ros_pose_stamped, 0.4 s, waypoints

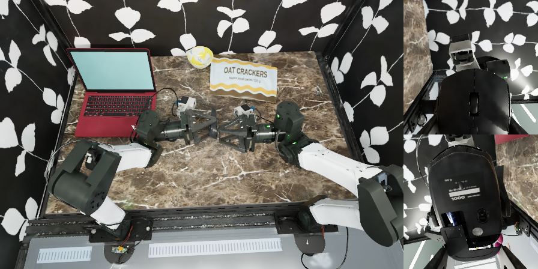R 225 -33 218, 2 100 -8, -22 -7 -97, 53. L 263 -1 212, 7 -99 7, 3 8 100, 61. Camera -97 47 858, 46 -2 -89, -4 -100 0
right_pose: {position: {x: 0.2254, y: -0.0329, z: 0.2183}, orientation: {x: -0.728, y: 0.089, z: 0.067, w: 0.677}}
right_gripper: {position: 0.0530}
left_pose: {position: {x: 0.2631, y: -0.0005, z: 0.2120}, orientation: {x: 0.680, y: 0.034, z: 0.015, w: 0.733}}
left_gripper: {position: 0.0607}

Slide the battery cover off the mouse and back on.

right_pose: {position: {x: 0.2335, y: -0.0299, z: 0.2164}, orientation: {x: -0.731, y: 0.089, z: 0.073, w: 0.673}}
right_gripper: {position: 0.0483}
left_pose: {position: {x: 0.2632, y: -0.0006, z: 0.2116}, orientation: {x: 0.680, y: 0.034, z: 0.014, w: 0.733}}
left_gripper: {position: 0.0506}
